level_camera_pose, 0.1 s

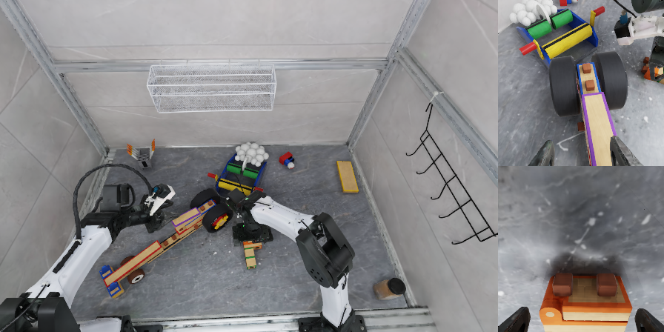R 29 876 338, 1 100 -7, 99 0 16, 83. L -229 740 390, 68 57 46, 56 1 -83, 45. Camera 912, 2 79 61, 100 -2 0
R507719334501600493599500516083 L443685348568557546556501417045

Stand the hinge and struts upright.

R508722334503600492599499515084 L443687347568559545556499417046
